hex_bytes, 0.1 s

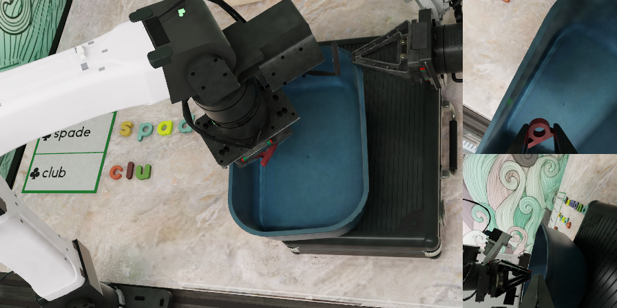R -74 647 462, -99 4 17, 8 97 23, 0. L -204 643 363, -7 99 14, 89 0 46, 25. Camera 779, -32 83 46, 93 36 0

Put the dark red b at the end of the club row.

800800800800800800FFF8307C07C67E78018E3CB0
